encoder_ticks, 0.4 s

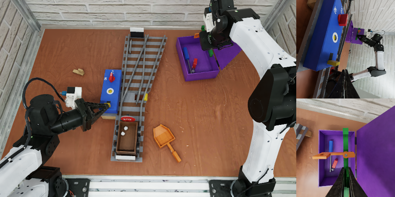R joints 10 124 114 -52 6 -3, 528 -233 129, 47 -4 -88, 16 -98 12, 9. L joints -6 57 15 16 48 -69, 250 153 128, 52 -80 -30, 18 -25 95, 0. Camera -6 6 716, 44 0 -90, 1 -100 0
2162,3457,3346,1453,2120,2018,9,1981,2697,2214,2228,2592,1259,0

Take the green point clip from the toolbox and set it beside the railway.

2187,3355,3219,1443,2036,1830,0,1981,2697,2214,2228,2592,1259,0
